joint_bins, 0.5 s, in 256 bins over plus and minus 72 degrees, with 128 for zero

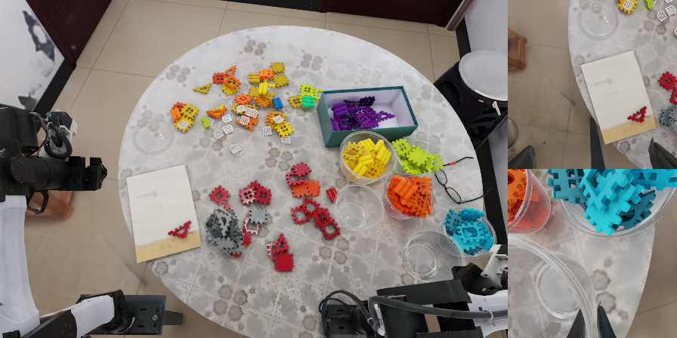R joints -85 74 51 -59 -31 -44, 106 -530 130, 53 -9 -84, -55 -80 -26, 8. L joints 11 77 98 -85 7 10, 272 346 314, 45 -2 -89, -1 -100 2, 92. Camera -17 -10 927, 44 -2 -90, 1 -100 2

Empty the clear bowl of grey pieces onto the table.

131 131 121 138 134 137 0 128 128 128 128 128 128 255
